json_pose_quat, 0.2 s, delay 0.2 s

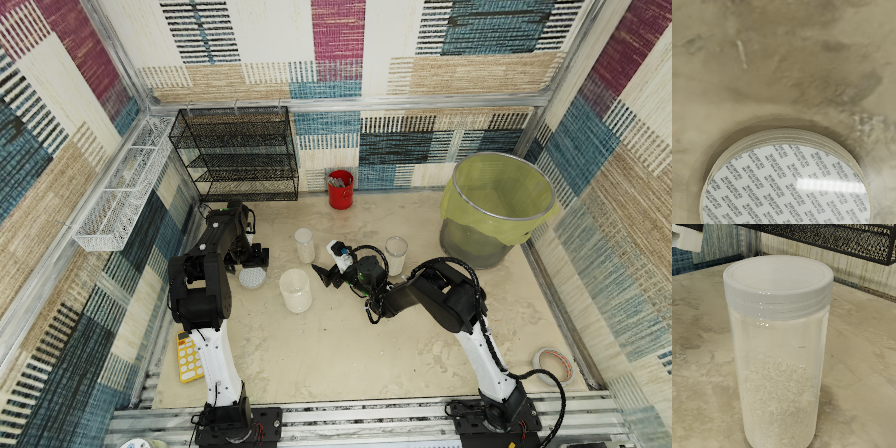R 422 95 71, 66 73 -14, 74 -67 0, 85. L 405 328 50, 0 0 -100, 5 -100 0, 93. Camera -109 59 905, 62 0 -78, -3 -100 -2
{"right": {"position": [0.422, 0.095, 0.071], "rotation": [0.266, -0.689, -0.307, -0.601], "gripper": 0.085}, "left": {"position": [0.405, 0.328, 0.050], "rotation": [0.000, -1.000, -0.027, -0.001], "gripper": 0.093}}

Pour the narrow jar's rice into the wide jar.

{"right": {"position": [0.457, 0.135, 0.050], "rotation": [0.289, -0.652, -0.297, -0.635], "gripper": 0.084}, "left": {"rotation": [0.000, -1.000, -0.027, -0.002], "gripper": 0.094}}
